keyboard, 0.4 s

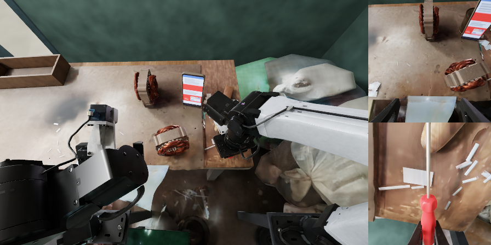R 126 530 156, 2 100 -3, 96 -1 29, 16. L -159 370 125, -3 72 69, 100 4 -1, 81. Camera 563, -3 90 44, 100 4 0

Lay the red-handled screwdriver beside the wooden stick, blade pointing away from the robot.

R> d23 f5 w36 e10 x16 L> d32 f28 s15 i4 q2 j1 x7
